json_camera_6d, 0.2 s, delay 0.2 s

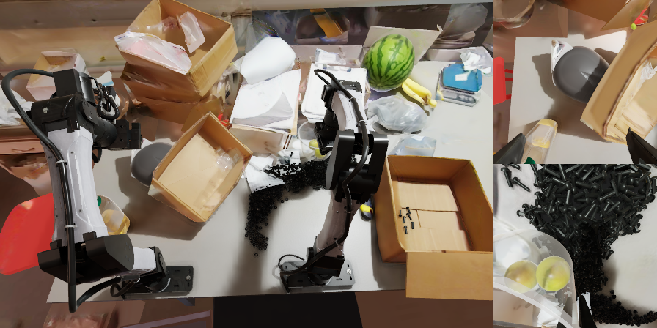R 249 -41 909, 2 58 82, 12 81 -58, 5. L -318 -57 709, -2 9 100, 100 -5 3, 92. Camera 865, -2 -55 -83
{"right": {"position": [0.249, -0.041, 0.909], "rotation": [0.992, -0.112, 0.057, 0.124, 0.808, -0.575], "gripper": 0.005}, "left": {"position": [-0.318, -0.057, 0.709], "rotation": [-0.057, -0.994, 0.089, 0.998, -0.054, 0.027], "gripper": 0.092}}

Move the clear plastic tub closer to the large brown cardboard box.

{"right": {"position": [0.273, -0.016, 0.856], "rotation": [0.810, -0.495, 0.314, 0.586, 0.708, -0.395], "gripper": 0.000}, "left": {"position": [-0.318, -0.057, 0.709], "rotation": [-0.056, -0.995, 0.088, 0.998, -0.054, 0.026], "gripper": 0.092}}
